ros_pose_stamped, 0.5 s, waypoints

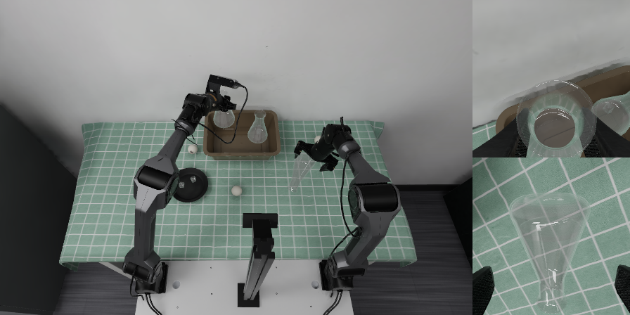R 367 -250 113, 14 13 -98, -44 -88 -18, 98. L 556 69 237, 69 -28 -66, -36 -93 2, 38. Camera -166 30 1013, 52 -1 -85, -1 -100 0
right_pose: {position: {x: 0.3668, y: -0.2498, z: 0.1128}, orientation: {x: -0.969, y: 0.229, z: -0.053, w: 0.081}}
right_gripper: {position: 0.0984}
left_pose: {position: {x: 0.5563, y: 0.0695, z: 0.2372}, orientation: {x: 0.897, y: -0.165, z: 0.400, w: 0.085}}
left_gripper: {position: 0.0380}

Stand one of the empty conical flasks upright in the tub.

right_pose: {position: {x: 0.3777, y: -0.2415, z: 0.0531}, orientation: {x: -0.968, y: 0.232, z: -0.052, w: 0.084}}
right_gripper: {position: 0.0985}
left_pose: {position: {x: 0.5585, y: 0.0694, z: 0.1420}, orientation: {x: 0.897, y: -0.166, z: 0.401, w: 0.086}}
left_gripper: {position: 0.0000}
